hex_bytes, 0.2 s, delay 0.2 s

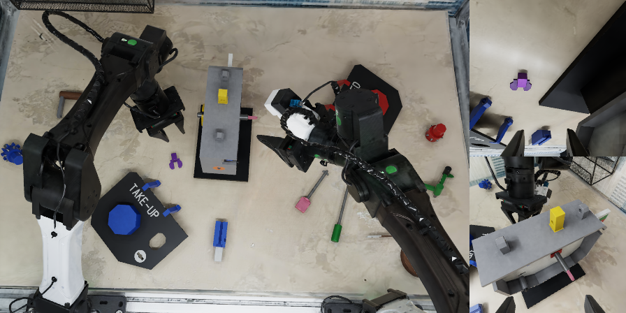R 74 749 294, -72 52 47, 53 -3 85, 57. L -124 904 340, 28 92 -25, 88 -15 45, 31. Camera 1002, 1 95 30, 100 -1 0

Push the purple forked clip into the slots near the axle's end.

8008008008008008006217FA7EF85F83980883EA90
